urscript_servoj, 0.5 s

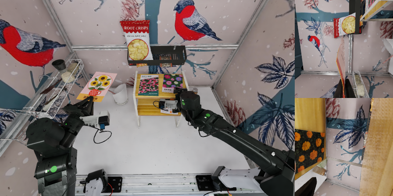R joints 40 79 69 -14 28 -78, 379 -96 303, 92 15 -35, 35 4 94, 89. L joints 17 38 62 -22 32 89, 247 286 439, 97 -26 3, 3 -1 -100, 3. Camera -52 63 796, 65 0 -76, -1 -100 0
servoj([0.6959, 1.3771, 1.2088, -0.2373, 0.4873, -1.3569]) # right
rq_move(9) # right
servoj([0.2944, 0.6716, 1.0873, -0.3770, 0.5520, 1.5471]) # left
rq_move(246) # left

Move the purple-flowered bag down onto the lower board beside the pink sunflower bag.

servoj([0.8224, 1.2497, 1.0972, -0.3241, 0.5872, -1.2936]) # right
rq_move(11) # right
rq_move(255) # left
